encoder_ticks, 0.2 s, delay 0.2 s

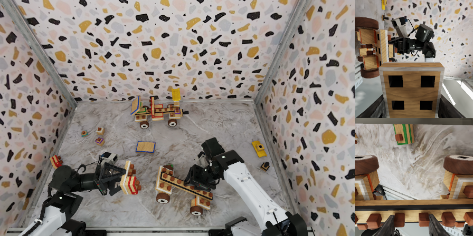R joints 21 69 53 -62 -34 32, 169 -136 140, -4 59 -81, -14 -80 -58, 45. L joints -16 44 15 34 69 -104, 157 96 249, 10 -100 2, 16 4 99, 63. Camera -118 -107 907, 63 2 -77, 0 -100 -3
2291,2832,2647,1341,1657,2417,45,1872,2549,2221,2434,2832,860,63

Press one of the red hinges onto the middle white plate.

2231,2794,2615,1390,1488,2374,0,1872,2549,2221,2434,2832,860,22
